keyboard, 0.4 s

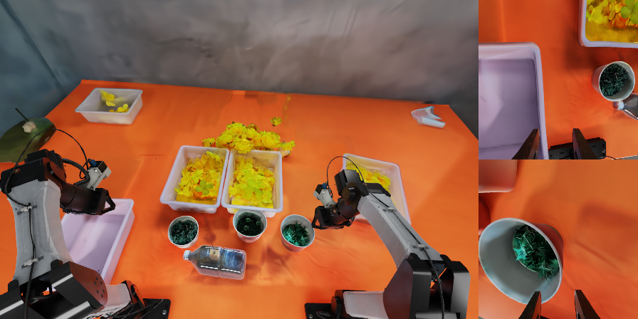R 293 706 331, -26 96 10, 96 24 16, 33. L -378 589 326, 18 93 31, 98 -16 -9, 33. Camera 834, 2 75 66, 100 -3 0

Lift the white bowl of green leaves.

R> a3 f16 w3 x1 L> x1
